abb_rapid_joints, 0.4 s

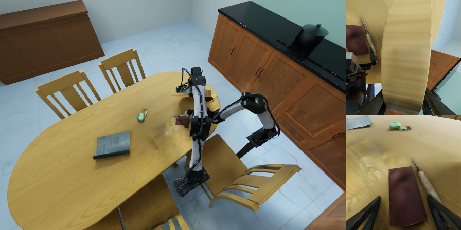R joints 48 130 70 25 2 1, 376 113 13, 56 60 -57, 73 -68 0, 91. L joints -30 127 137 -71 3 -89, 450 38 231, 40 -28 -87, 75 -45 49, 52. Camera -84 501 1007, 48 -27 -84, -49 -87 0
T_ROB_R: MoveAbsJ [48.4,130.2,70.3,24.8,1.5,1.2], vmax, fine, tool0;
T_ROB_R: g_MoveTo 91.1;
T_ROB_L: MoveAbsJ [-30.2,126.9,136.5,-71.1,2.9,-89.3], vmax, fine, tool0;
T_ROB_L: g_MoveTo 52.0;

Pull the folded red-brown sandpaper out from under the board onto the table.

T_ROB_R: MoveAbsJ [48.5,130.5,70.2,24.5,1.6,0.8], vmax, fine, tool0;
T_ROB_R: g_MoveTo 61.2;
T_ROB_L: MoveAbsJ [-30.5,126.6,138.0,-68.6,0.2,-90.5], vmax, fine, tool0;
T_ROB_L: g_MoveTo 47.8;
